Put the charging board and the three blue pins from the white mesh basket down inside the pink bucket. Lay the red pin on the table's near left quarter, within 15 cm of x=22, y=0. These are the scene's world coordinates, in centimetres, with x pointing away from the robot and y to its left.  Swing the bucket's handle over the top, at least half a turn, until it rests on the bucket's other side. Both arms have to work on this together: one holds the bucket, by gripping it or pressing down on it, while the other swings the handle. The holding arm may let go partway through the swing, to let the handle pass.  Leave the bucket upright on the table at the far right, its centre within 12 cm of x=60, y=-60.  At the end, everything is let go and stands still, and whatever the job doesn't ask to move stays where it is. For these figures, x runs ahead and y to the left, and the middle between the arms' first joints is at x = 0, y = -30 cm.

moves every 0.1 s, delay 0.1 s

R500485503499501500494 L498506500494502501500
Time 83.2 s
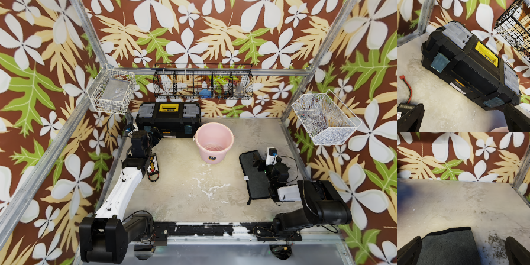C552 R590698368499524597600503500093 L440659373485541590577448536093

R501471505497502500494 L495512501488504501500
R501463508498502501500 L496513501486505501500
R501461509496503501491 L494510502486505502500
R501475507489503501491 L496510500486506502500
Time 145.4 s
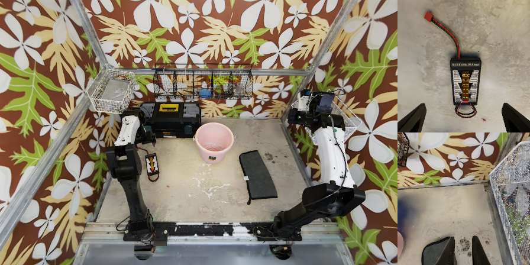C552 R613640386509565575599504485017 L427691374497600497595504531089

R526477508506496498500
R527480508506495498500
R536481510506496498500
R528483507505497498500
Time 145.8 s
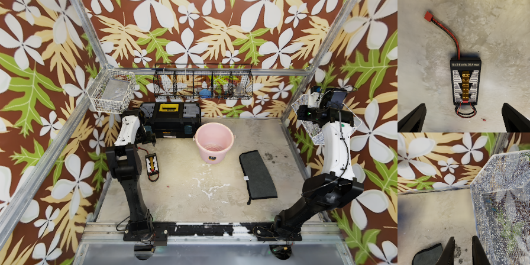C552 R624639390509564576599505484017 L427691374497600497595504531089

R524488510505493498500
R521491514505490497500
R523492516505489497500
R521501519504485497500
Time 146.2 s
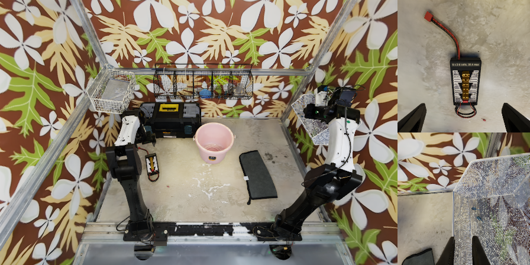C552 R635642395507564576599505487017 L427691374497600497595504531089

R513506520503481496500
R506505518503479496500
R501504514503481496500
R499500509503484497500
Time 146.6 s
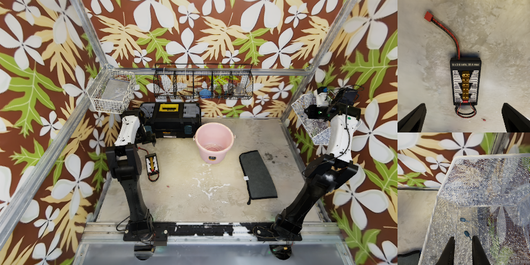C552 R641650403497566575600504500017 L427691374497600497595504531089

R498496506503486497500
R499493505503488497500
R499490501503491497500
R499492497501494498500
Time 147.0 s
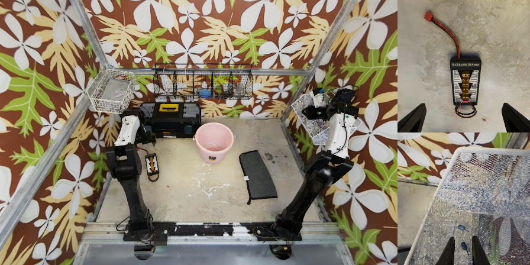C552 R642654406489567573599503512017 L427691374497600497595504531089

R499492496500496498500
R499492497500497498500
R500495496499498498500
R499498496498498498500
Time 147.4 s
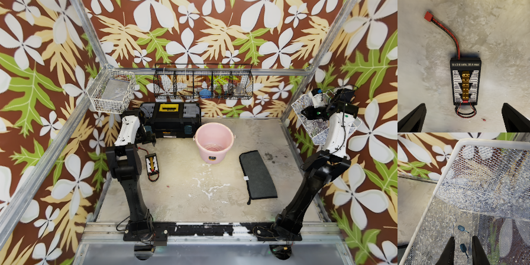C552 R642656407488569571599503514017 L427691374497600497595504531089

R500497497498498498500
R500494497
R499492496
R498491494
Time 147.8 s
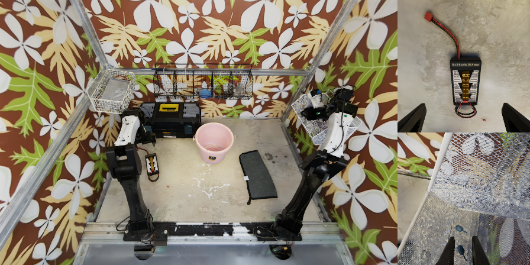C552 R643658407487571569599503515017 L427691374497600497595504531089

R498488496502499498500
R499487497503499497500
R499487498503499498500
R499488498503499498500
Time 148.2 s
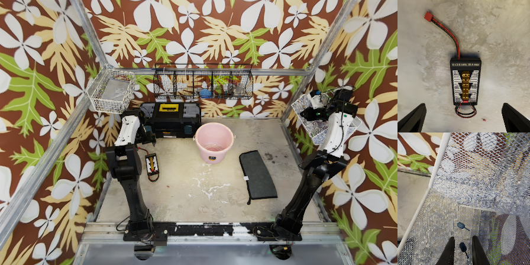C552 R642659406487572568599504515017 L427691374497600497595504531089

R499487498503499498500
R499489498
R499489498
R499491498
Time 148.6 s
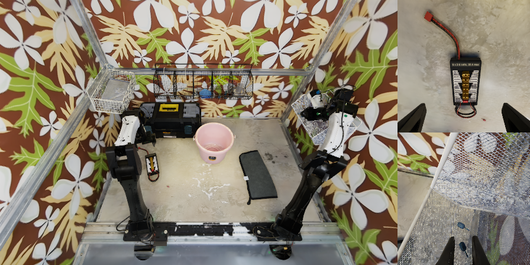C552 R642657406487572569599502516017 L427691374497600497595504531089

R499496498
R499497499
R499497499
hold
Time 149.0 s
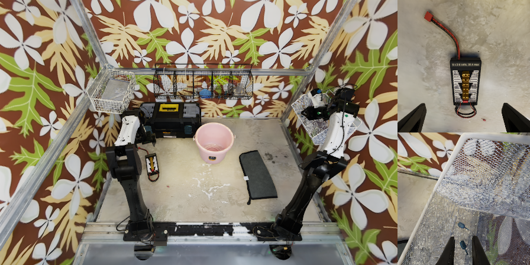C552 R642655406488571570599501516017 L427691374497600497595504531089

R500503500
R500505501
R500505501
R500505501
R500505501
